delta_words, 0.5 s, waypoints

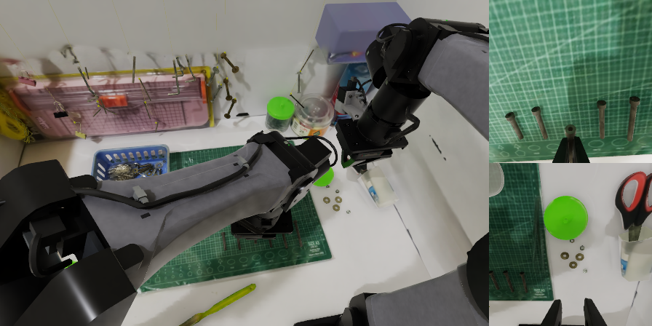R 231 428 272, 0 100 0, 99 0 17, 21. L 53 516 161, -2 100 0, 100 2 4, 5. Camera 558, 5 85 52, 100 -6 0

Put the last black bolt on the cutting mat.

R right 0 open 1 L right 1 down 7 near 5 ccw 8 close 5
